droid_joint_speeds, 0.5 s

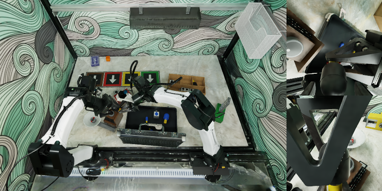R joints 48 122 86 -11 -59 -35, 232 169 131, -40 84 -37, 92 38 -13, 16. L joints -4 68 59 -68 34 -35, 215 192 175, 13 -58 -81, 40 -71 58, 51. Camera -136 26 888, 52 2 -85, 1 -100 -2

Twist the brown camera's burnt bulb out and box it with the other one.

[0.00, 0.00, -0.01, 0.01, 0.00, 0.00, 0.98, 0.01, 0.01, 0.02, -0.05, 0.00, 0.02, 0.43]
